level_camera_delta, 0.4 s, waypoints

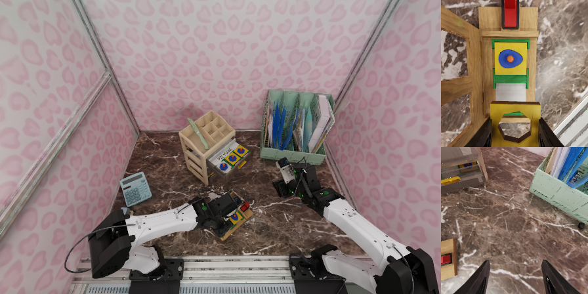R 252 734 418, -24 71 67, 91 -7 40, 63. L 2 803 263, 27 95 18, 64 -3 -77, 49. Camera 887, -1 77 64, 100 1 0

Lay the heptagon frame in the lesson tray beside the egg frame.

R499500500500500500501 L500520508504500500489
